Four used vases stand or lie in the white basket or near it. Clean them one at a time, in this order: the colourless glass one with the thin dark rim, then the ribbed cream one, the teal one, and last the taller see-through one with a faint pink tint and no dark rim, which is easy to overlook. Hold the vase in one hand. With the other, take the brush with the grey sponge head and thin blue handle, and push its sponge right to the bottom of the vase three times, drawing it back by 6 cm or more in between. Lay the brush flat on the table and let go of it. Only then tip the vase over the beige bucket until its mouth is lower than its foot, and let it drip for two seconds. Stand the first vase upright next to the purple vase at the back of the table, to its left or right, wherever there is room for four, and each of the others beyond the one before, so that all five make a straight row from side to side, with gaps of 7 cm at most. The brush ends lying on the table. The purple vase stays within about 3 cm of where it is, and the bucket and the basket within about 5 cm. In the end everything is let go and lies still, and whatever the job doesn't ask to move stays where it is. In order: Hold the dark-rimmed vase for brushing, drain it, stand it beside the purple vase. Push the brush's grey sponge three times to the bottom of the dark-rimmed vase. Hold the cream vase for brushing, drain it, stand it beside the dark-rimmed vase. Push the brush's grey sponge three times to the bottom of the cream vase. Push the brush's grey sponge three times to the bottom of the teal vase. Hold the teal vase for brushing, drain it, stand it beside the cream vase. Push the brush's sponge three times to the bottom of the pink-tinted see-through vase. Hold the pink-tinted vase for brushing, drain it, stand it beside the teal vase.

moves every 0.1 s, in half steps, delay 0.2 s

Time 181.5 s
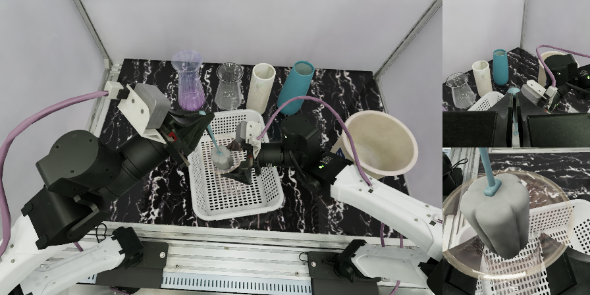C563 R502644315404526509508497600068 L498589314575487565565493424001

R496496502 L515574513508496498500
L515570513508496496500
L513562513510496495500
L513556511512498493500
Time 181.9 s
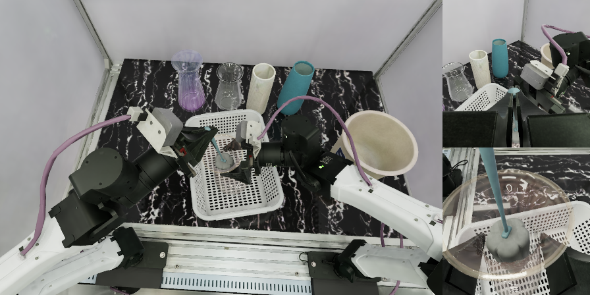C563 R502644315404525509509496600068 L500605315575490566565493424001

L513550511514498491500
L510542509515498489500
L512540509513498489500
L514536509513498489500
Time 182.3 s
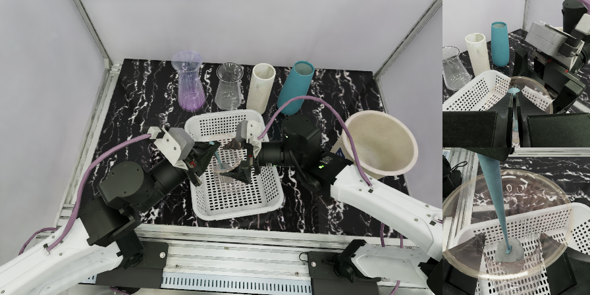C563 R502643315404525509509496600068 L501619316575493566566494425001

L514520509513498489500
L514536509510500495500
L514548509506500500500
L514540507
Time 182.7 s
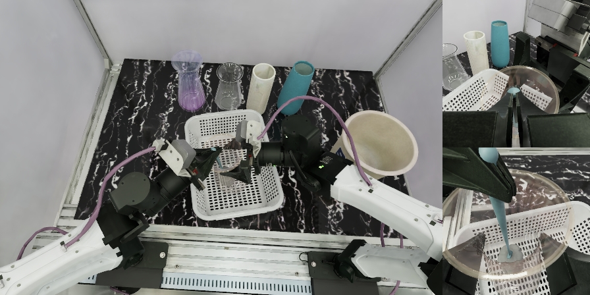C563 R502644315404526510509496599068 L502625316573485566566493425001

R498496500 L512532507499500510500
R498492500 L504486502499500512500
R498492500 L496444498501500510500
R498492498 L490404497499502510500
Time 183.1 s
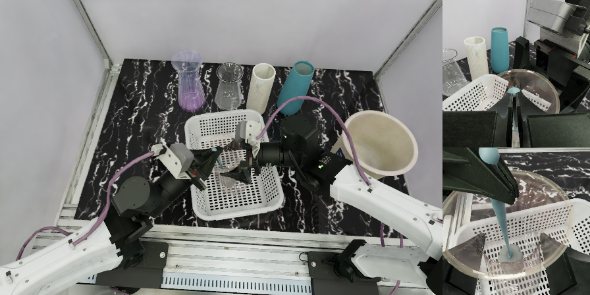C563 R502645315404527510509497599068 L502626317573481566566493425001

L488376497498502508500
R504508498 L488368497500502506500
R506514500496502494490 L492378498498502508500
R506516500494504494490 L500436502497502510500
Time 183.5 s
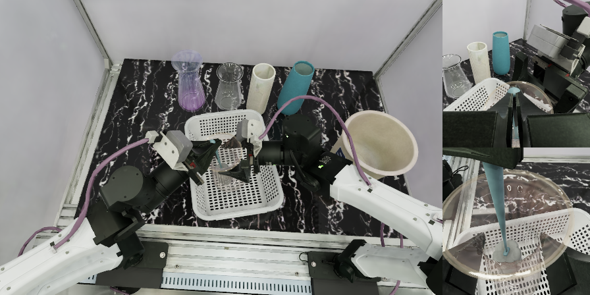C563 R501641315403522508507494600068 L500609316573483566566493425001

R506518500494504492490 L506478506495502512500
R508520500494504492490 L510538507498502508500
R508520500494504492490 L510566505502502502500
R508520500494504492490 L510568505506502498500
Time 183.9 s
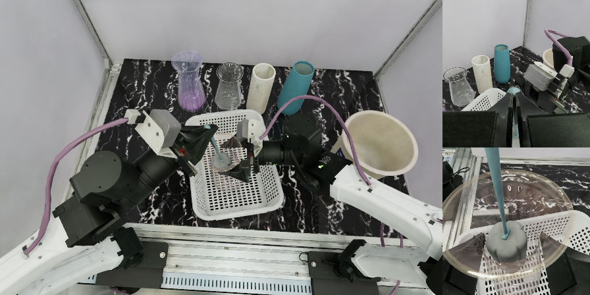C563 R501641315403521508507494600068 L499600315573486566566494425001

R508520500494504492490 L512570505508502496500
R508520500494504492490 L514550505510500492500
R508520502494504492490 L514542505511500489500
R508520502494504492490 L516542507512500491500
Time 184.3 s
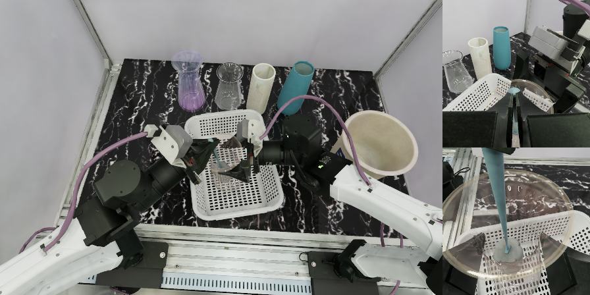C563 R501641315403521508507494600068 L501618316574491567566494425001

R508520502494504492490 L516538509511500489500
R506516500496504494490 L516538509510500494500
R504510500 L514546509506500498500
R502506498 L514556509
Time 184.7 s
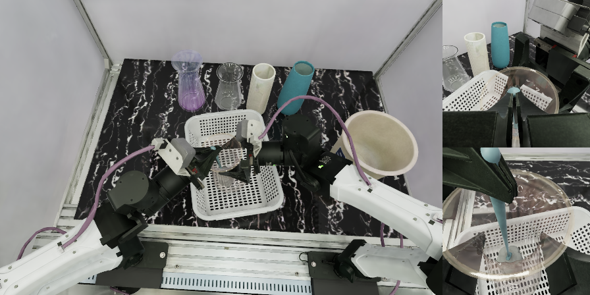C563 R502643315403524509508496600068 L502624316574485566566494425001

L512538509500498508500
R500498496 L508518508497498510500
R498496496 L500476504497498512500
R498496496 L492438500497500512500
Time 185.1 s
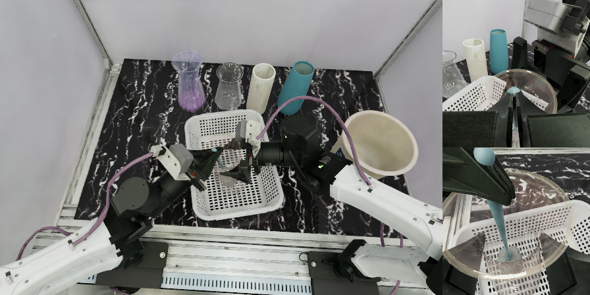C563 R502644315404526510510496599068 L502625316573480565565493425001

R498496496 L490402501497500510500
R500500496 L488376499498502508500
R502506498 L488372501
R504510498 L492388500498502508500
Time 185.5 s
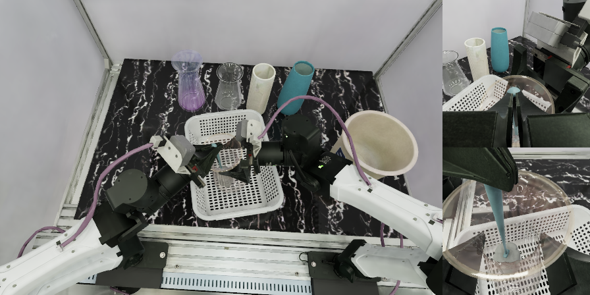C563 R501642315403523509508495600068 L501614316574485566566494425001

R504510500 L500448504498502508500
R504510500 L508496508498500506500
R504510500 L510550507
R504510498 L512578507502500502500
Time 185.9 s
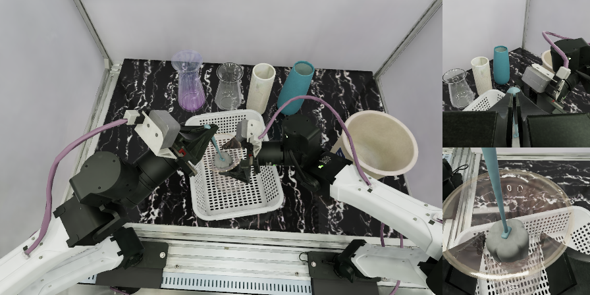C563 R501642315403523509508495600068 L499600315574484566566494425001

R504510500 L510570505
R504510500 L510560505508500496500
R504510498 L512546505510500492500
R504510500 L512544505510500492500
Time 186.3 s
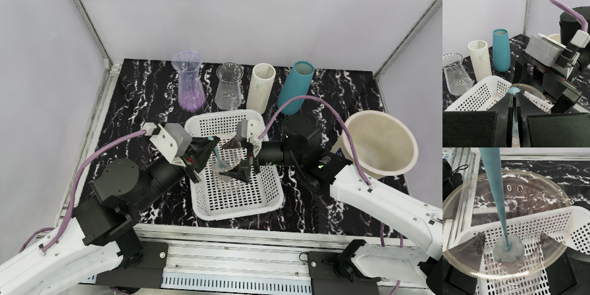C563 R501642315403523509508495600068 L501615316574490566566494425001

R504510500 L516546507510500492500
R504510500 L516540509510498492500
R504508498 L515536511510498494500
R502502496 L512542509506498498500
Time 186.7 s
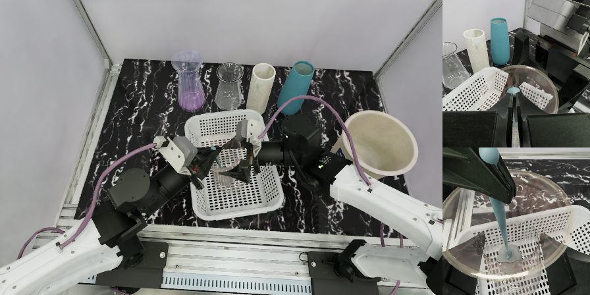C563 R502643315404524510509496600068 L502625316574488566565494425001

R500498496 L512550509
R498496496 L510532509500498506500
R498492496 L508512508499498510500
R496490496500496504490 L502494506499498510500
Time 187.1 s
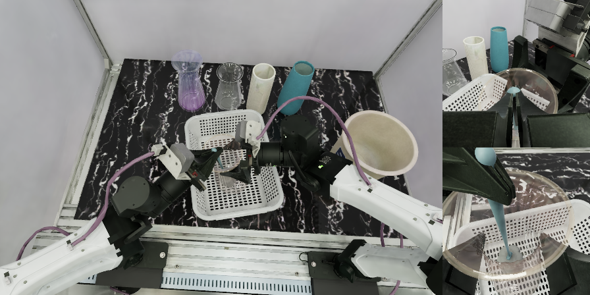C563 R502645315404527510510497599068 L503626316573481565565493425001

R496490496502496504490 L498478502499500510500
R496490496502496504490 L502480504500500508500
R496490496502496504490 L504486506
R498492498 L506490504
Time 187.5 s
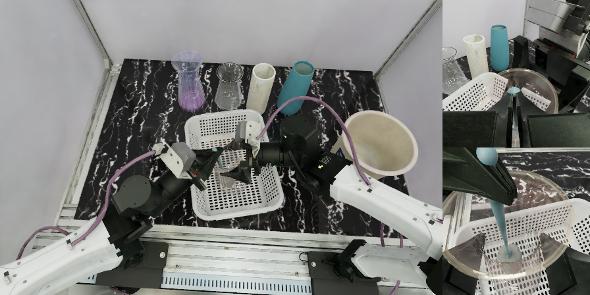C563 R502645315404526510509497600068 L502626316574484566566493425001

R498492498 L506490504
R498492498 L506488506
R498492498 L506488506
R498492498 L506488504
R498492498 L506488506
R498492498 L506486506
R498492498 L506488506
R498494498 L506486506
R498492498 L506486504
R498494498 L506486506
R498494498 L506486504
R498494498 L506488504
R498494498 L500464502502500502500
R498494498 L496444502
R498494500 L492418500500502502500
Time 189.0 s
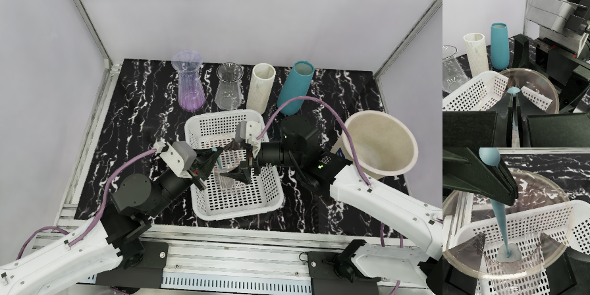C563 R502644315404526509509497600068 L502626316574485566566493425001

L490398499
R502504504 L490402501
R504508504498506496490 L492402500500502500500
R504510504496506496490 L494408504
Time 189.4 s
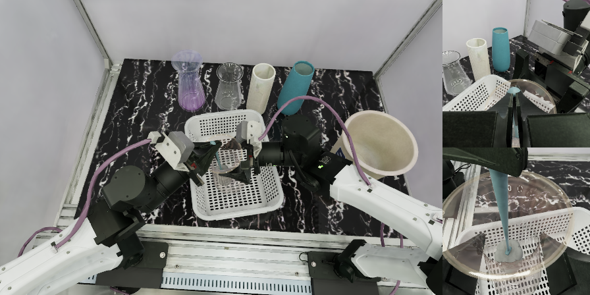C563 R501642314403523507506495600068 L501613316574486566566494425001

R504510504496506496490 L496418506496502502500
R504510504496506496490 L496414504
R504510504496506496490 L494416502
R504512504496506496490 L492412502
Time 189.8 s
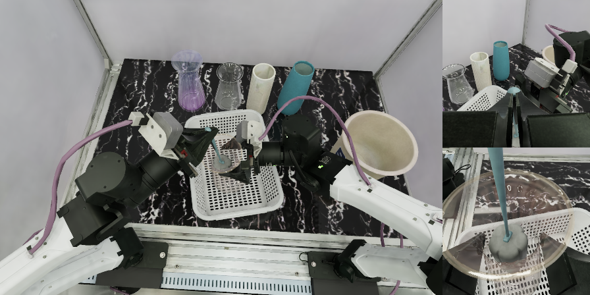C563 R501642314403522507506495600068 L499600315574486566566493425001

R506512504496504494490 L488400501
R506514504496504494490 L486396499500500500500
R506512504496504494490 L490404501
R506514504496504494490 L490406503500500504500
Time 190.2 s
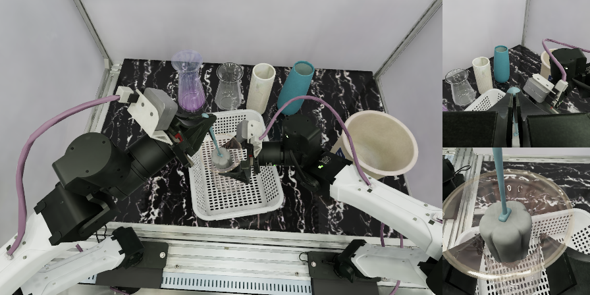C563 R501642314403522507506495600068 L498587315574488566566493425001

R506514504496506494490 L494414504500500508500
R506514504496506494490 L496428504500502508500
R506514504496506494490 L486434505499500510500
R506514504496504494490 L474444507497498514500
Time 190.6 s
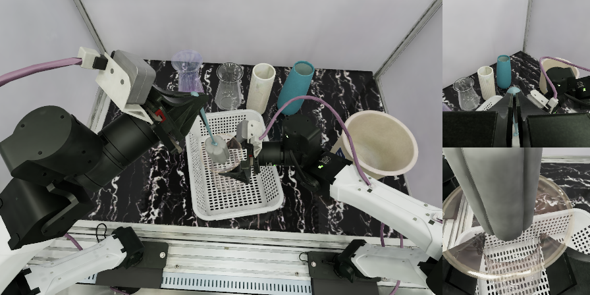C563 R501642314403522507506495600068 L495572314573488567566493426001

R506514504496504494490 L451470515489492523500
R506512504496504494490 L435494519485490527500
R506512504496504494490 L433540523476488531500
R504512504496504494490 L441570525470490532500
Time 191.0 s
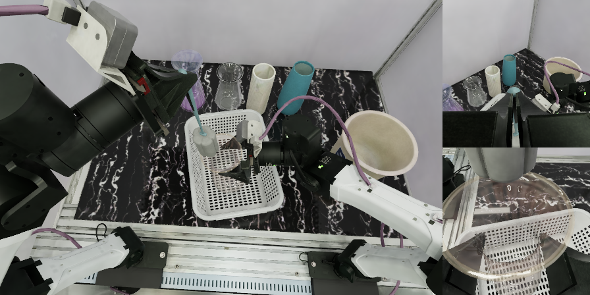C563 R501642314403522507506495600068 L488565317569496572572494430001

R504512504496504494490 L465566518473498525500
R504510504498504496490 L477568519473500521500
R504510504498504496490 L483566521475502517500
R504510504498504496490 L483572527473500515500
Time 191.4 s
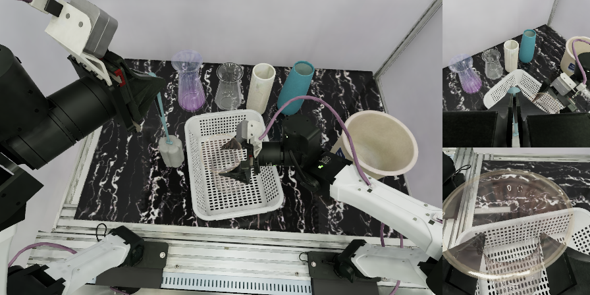C563 R501642314403523507506495600068 L478575320562516577578493438001

R504510504498504496490 L478578531473498515500
R504510504498504496490 L478586535471496514500
R504510504498504496490 L478588535471496514500
R504510504498504496490 L487562529480500509500
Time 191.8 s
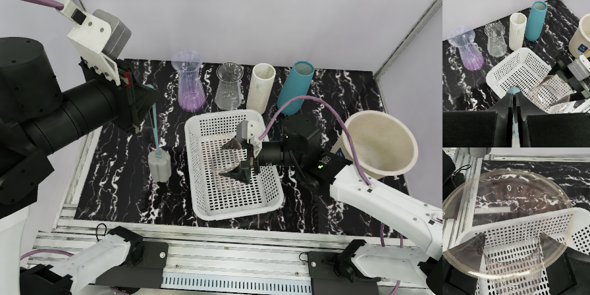C563 R501642314403523507507495600068 L473587323556533576582490443001

R516494505496508496490 L488560531480500509500
R526478509498512496490 L486564533478500509500
R535464510498514496490 L482572537476498509500
R547446514500520498490 L478584541473498511500
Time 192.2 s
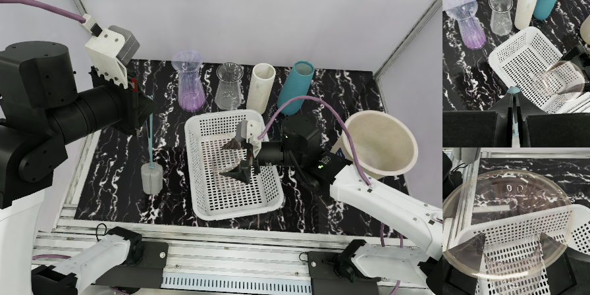C563 R502643315404525509508496600068 L470597325552545573584487448001

R551438517502522500490 L478586539473498511500
R555442515502524500490 L478582539475498511500
R557448515500524500490 L476582539475496511500
R559454515498524498490 L472584539475496511500
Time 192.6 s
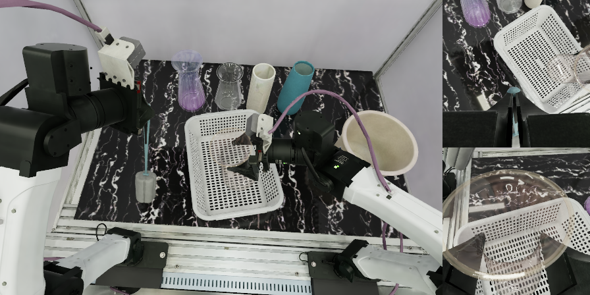C563 R509636317405525519518495598068 L465611329545560566588484455001

R559456517498524498490 L466586542475494513500
R561456517498526498490 L464588542473492515500
R563456517500526498490 L462590542473492515500
R563458515500526498490 L464588540473494515500
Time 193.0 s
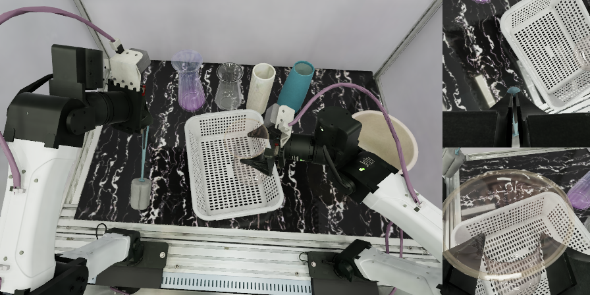C563 R517629319408526530529494595068 L461624333538572558591483461001

R563458517500526498490 L460588540475494513500
R565460517500526498490 L460588542475494515500
R563462517500524498490 L462586542477492513500
R565464517502524496490 L462586546479492515500
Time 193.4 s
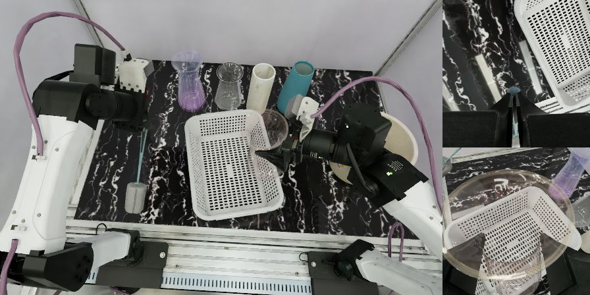C563 R527622321413526541540492591068 L456636337531582547593483468001

R565466515504524496490 L460588550481492515500
R565466515504524496490 L459586554483492515500
R567468515506524494490 L459588554481490513500
R569470517506524494490 L460592548479490513500
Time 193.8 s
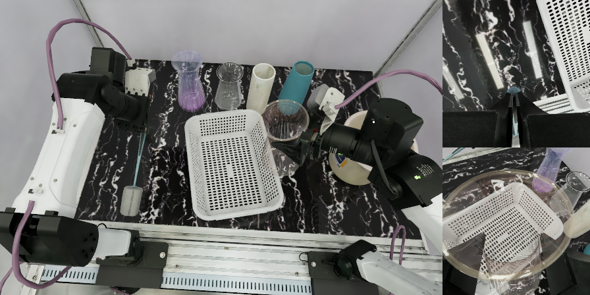C563 R536617323418526552551491585068 L451649341523590536596486475001

R567472517506522492490 L462592542479490513500
R571474516504524492490 L462594542479488513500
R573474516503524490490 L462594544479486513500
R567476515503522490490 L464586544481484513500
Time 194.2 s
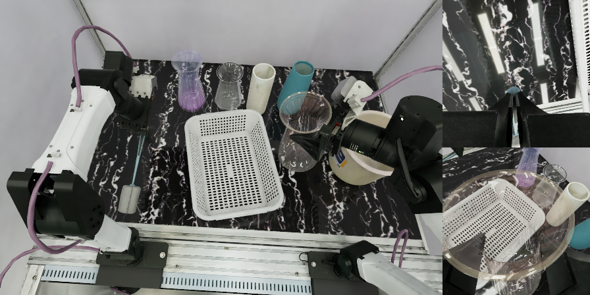C563 R546612325426527562561489578068 L447662346516596525598489481001

R567480515501522490490 L466588542481484513500
R567486515501520488490 L466584542481484513500
R567490517499520488490 L468580544483484513500
R573494522497522486490 L470582542485484513500
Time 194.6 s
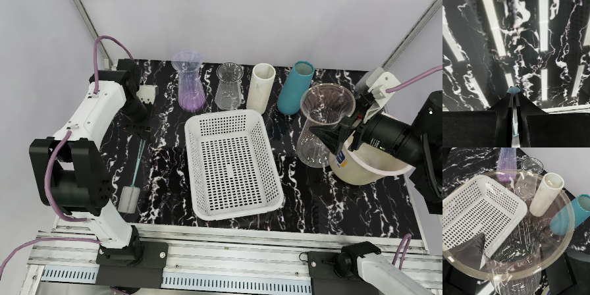C563 R557608327435528571570486570068 L443676348509599510599493487001

R575500526495522484490 L472586535485484513500
R563506527493518484490 L475572527489488511500
R570510529493520482490 L481572513488490509500
R575512526493520480490 L484572499490492506500
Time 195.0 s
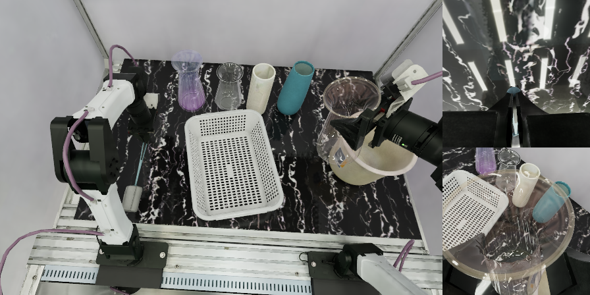C563 R567605328445530578577483562068 L441687351503600501600497492001

R587510524493524476490 L488562499494492504500
R593508525495526472490 L490560495494494502500
R587514524492524468490 L490544499496494502538
R583520522492522466490 L492532502498496500538
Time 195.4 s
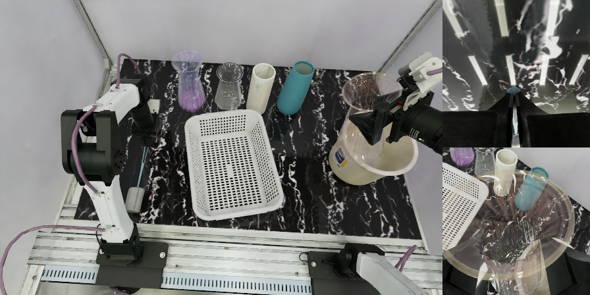C563 R580604331459536584583476551068 L439696351500600496600500494001

R581526520490522464490 L492524502498496500532
R581526518490522462490 L492522500
R577526518490520460490 L492492502498496500500
R575524518490520460490 L492462506500496500500
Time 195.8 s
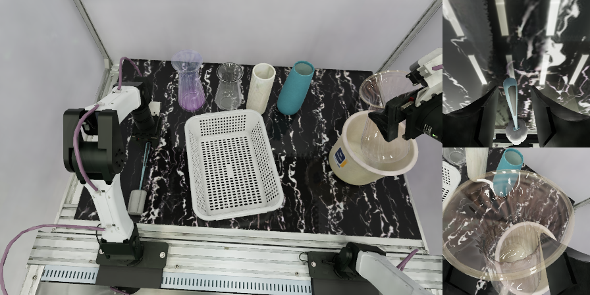C563 R590605332474543586584466542068 L439698351500600497600500494038

R557520517492514468490 L492462506
R555534521490514466490 L492438508
R553544525488514461490 L492420504
R560540529492518452490 L492398502502496500509
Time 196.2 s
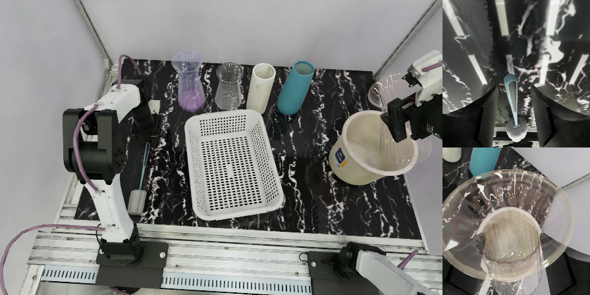C563 R597607332486548587582456537067 L439695352500600497600500494038

R566536533493520446490 L492384502504496500509
R554526533498516456490 L492404498502496500507
R553516527500516454490 L492408490498496500525
R551514521500518454490 L491408486496496500525
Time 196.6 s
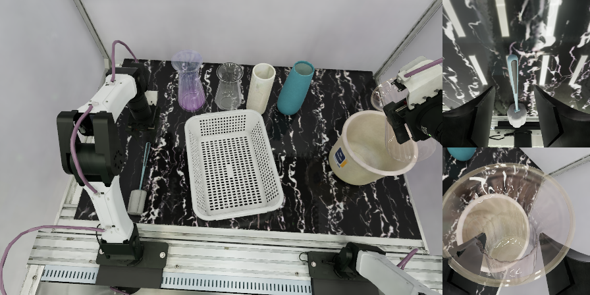C563 R603611333501552585575443534065 L439682354500600500600500494047

R543516516498516456490 L491416488496496500518
R544516508496518452490 L492424490496496500516
R548514502495520446490 L491436488494496500514
R552514497493522440490 L496456494498498498511
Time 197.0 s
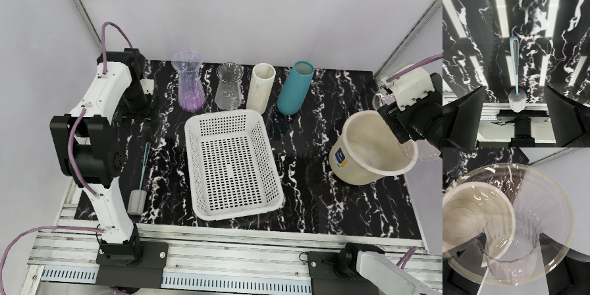C563 R607613335512553584568434531065 L439672354500600500600500494073

R552518497491524436490 L500474506502502498500
R554518497491526434490 L500494506
R552518495489528432490 L500496506
R552516491489528432490 L500498506
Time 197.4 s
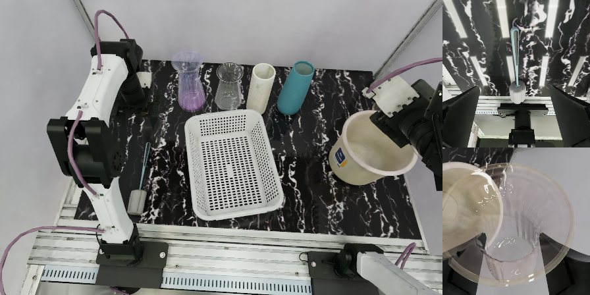C563 R611617334530551581552421531065 L439666354500600501600500494085

R549512487487530433490 L500498506
R549512485484530431490 L500498504
R547512484482530431490 L500498504
R547518482478532431490 L500498506
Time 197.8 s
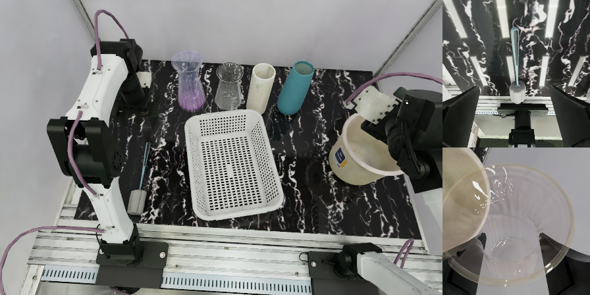C563 R614622334547545576534412532065 L439666354500600501600500494085

R547522482474532431490 L500498504
R549522481473534433490 L500498504
R549522481471536433490 L500498504
R551522479471536439490 L500498504
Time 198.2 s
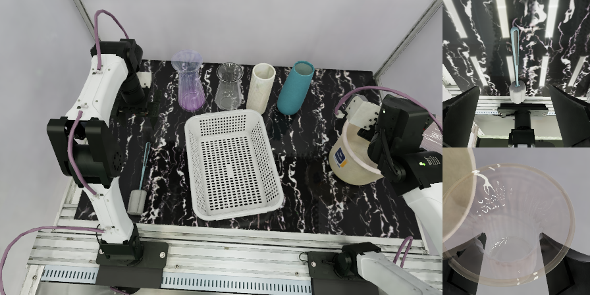C563 R619624333563536569515407534065 L439666354500600501600500494085

R549518475471534445490 L500498504
R547512474474532453490 L500498504
R541508474476528463490 L498500504
R539512474476528467490
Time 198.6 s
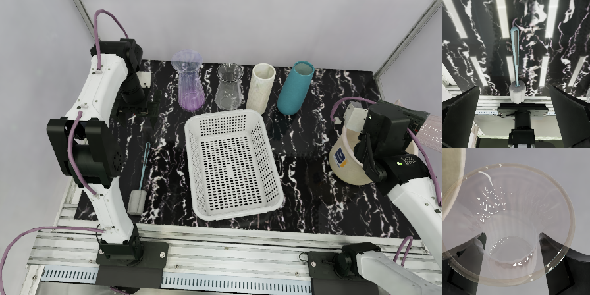C563 R622627333573527563501408538065 L439666355500600501600500494085

R535518474475528471490 L498504500
R533526476475526473490 L498506500
R523524483477520481490 L498506502
R513520487483514487490 L498506502
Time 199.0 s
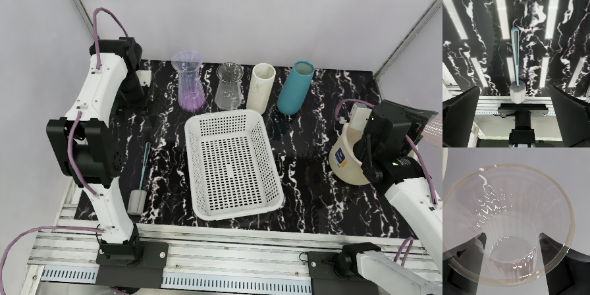C563 R626625333579520558495408538065 L439665355500600502600500494085

R508516492486510491490 L498508500
R507518490484508491490 L498508500
R507520490482510491490 L498508500
R507522490482510491490 L498508500
